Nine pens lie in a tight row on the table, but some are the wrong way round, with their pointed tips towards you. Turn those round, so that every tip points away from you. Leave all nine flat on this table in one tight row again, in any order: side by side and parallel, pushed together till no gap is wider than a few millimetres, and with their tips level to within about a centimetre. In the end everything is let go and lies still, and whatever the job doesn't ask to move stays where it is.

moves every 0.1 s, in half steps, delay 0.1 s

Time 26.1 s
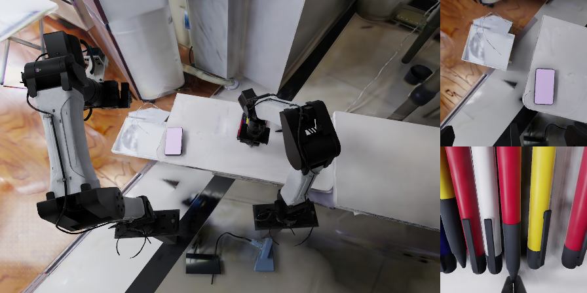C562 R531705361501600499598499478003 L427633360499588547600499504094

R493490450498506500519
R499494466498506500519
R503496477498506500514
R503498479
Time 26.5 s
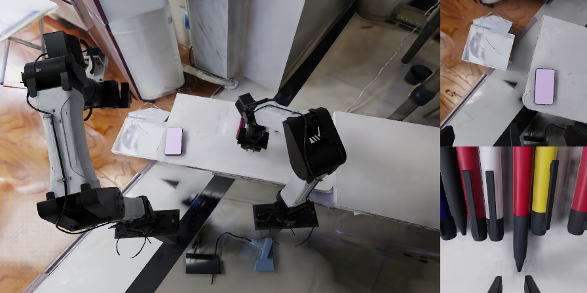C562 R530704356500600500598500478020 L427633360499588547600499504094

R503496481
R503496481
R505500493
R509502507
R509502505
R508504513
R506506517
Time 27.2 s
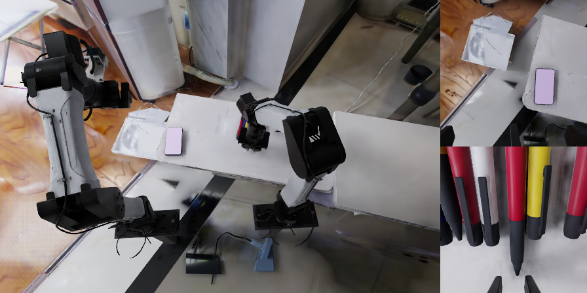C562 R531704357500600499597499477021 L427633360499588547600499504094

R505506520
R504504514
R502502512
R502502514
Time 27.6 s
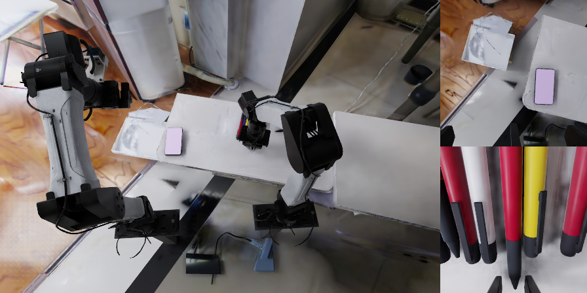C562 R532705359501600498597499476021 L427633360499588547600499504094

R502504518
R504504518
R502504512
R501502506
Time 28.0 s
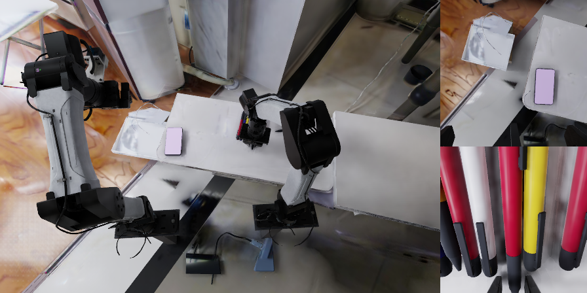C562 R532706362501600499597499476021 L427633360499588547600499504094

hold
hold
hold
R500500500500500500486
